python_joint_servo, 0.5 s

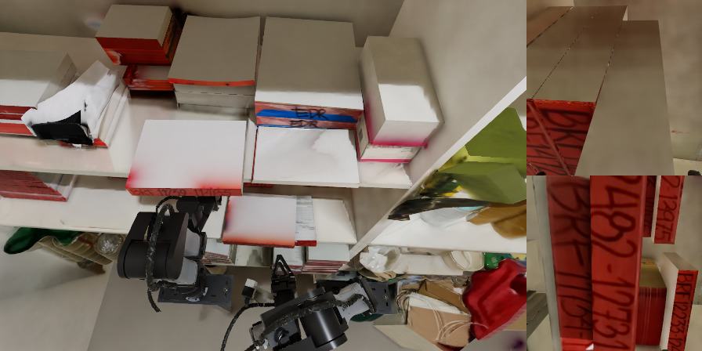R joints 114 128 47 -75 73 66, 77 -10 54, 98 15 -12, 12 3 99, 58. L joints 2 86 1 75 16 -88, 316 193 114, 95 -25 -16, 16 -3 99, 77. Camera -96 39 887, 48 1 -87, 5 -100 1
right.servo_j([1.995, 2.234, 0.826, -1.309, 1.269, 1.147])
right.gripper.move(0.058)
left.servo_j([0.031, 1.495, 0.016, 1.310, 0.283, -1.535])
left.gripper.move(0.077)

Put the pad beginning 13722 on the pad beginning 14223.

left.servo_j([-0.106, 1.204, 0.015, 1.020, 0.098, -1.503])
left.gripper.move(0.078)
